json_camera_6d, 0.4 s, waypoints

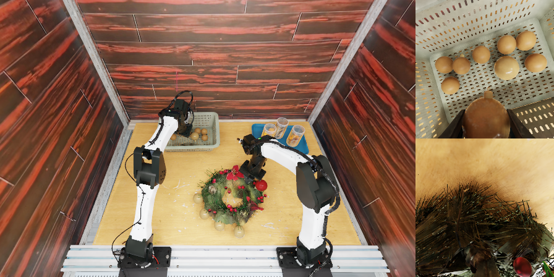R 186 201 903, -16 76 63, 79 49 -38, 0. L -127 -33 1037, 5 23 97, 95 28 -12, 47. Camera 892, -1 -64 -77
{"right": {"position": [0.186, 0.201, 0.903], "rotation": [0.595, -0.438, 0.673, 0.787, 0.485, -0.380], "gripper": 0.000}, "left": {"position": [-0.127, -0.033, 1.037], "rotation": [0.299, -0.932, 0.206, 0.953, 0.279, -0.120], "gripper": 0.047}}

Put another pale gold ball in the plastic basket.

{"right": {"position": [0.193, 0.219, 0.926], "rotation": [0.600, -0.454, 0.659, 0.792, 0.454, -0.408], "gripper": 0.001}, "left": {"position": [-0.137, -0.035, 1.089], "rotation": [0.218, -0.964, 0.151, 0.976, 0.216, -0.027], "gripper": 0.042}}
